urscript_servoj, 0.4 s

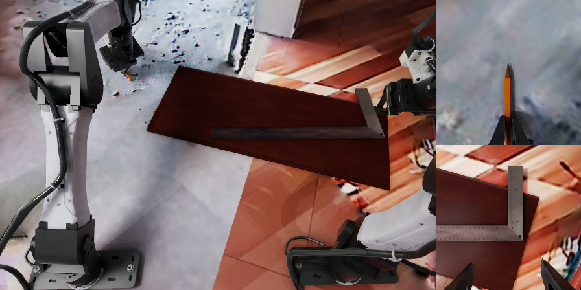R joints -34 86 65 -50 -13 -31, 299 -402 131, 42 1 -91, 0 -100 -1, 70. L joints -3 146 127 -57 -14 -38, 551 262 15, 26 23 -94, 60 -80 -3, 7. Camera -106 2 617, 54 -2 -84, -2 -100 1
servoj([-0.5929, 1.4963, 1.1412, -0.8664, -0.2299, -0.5369]) # right
rq_move(60) # right
servoj([-0.0528, 2.5408, 2.2123, -0.9917, -0.2361, -0.6587]) # left
rq_move(234) # left

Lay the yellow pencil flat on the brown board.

rq_move(58) # right
servoj([-0.1997, 2.3480, 1.9805, -0.9673, -0.2715, -0.8041]) # left
rq_move(255) # left
